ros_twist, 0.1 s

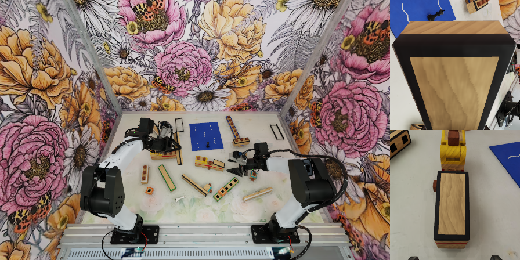R 310 -141 49, 20 84 -51, 98 -21 5, 58. L 341 132 169, 19 -80 -57, -31 -60 73, 31. Camera -124 54 866, 64 -1 -77, -1 -100 1

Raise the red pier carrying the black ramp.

right_twist: {linear: {x: 0.010, y: 0.041, z: -0.023}, angular: {x: 0.01, y: -0.03, z: 0.01}}
right_gripper: {position: 0.058}
left_twist: {linear: {x: 0.000, y: 0.000, z: 0.000}, angular: {x: 0.00, y: 0.00, z: 0.00}}
left_gripper: {position: 0.000}
